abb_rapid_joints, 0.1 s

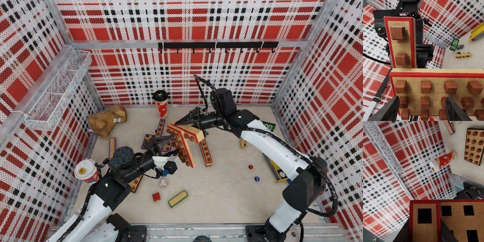R joints 34 99 96 -28 -53 88, 303 65 352, -3 95 -31, -39 -29 -87, 31. L joints -34 44 40 2 18 62, 231 85 346, 61 -79 -4, -41 -27 -87, 59. Camera -122 57 899, 64 0 -77, -1 -100 -1
T_ROB_R: MoveAbsJ [34.2,98.9,95.9,-27.9,-52.9,88.0], vmax, fine, tool0;
T_ROB_R: g_MoveTo 31.3;
T_ROB_L: MoveAbsJ [-34.1,44.3,39.7,2.1,18.1,61.7], vmax, fine, tool0;
T_ROB_L: g_MoveTo 58.8;

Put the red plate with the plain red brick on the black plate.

T_ROB_R: g_MoveTo 17.1;
T_ROB_L: MoveAbsJ [-34.1,44.4,40.5,2.8,18.2,60.9], vmax, fine, tool0;
T_ROB_L: g_MoveTo 59.3;
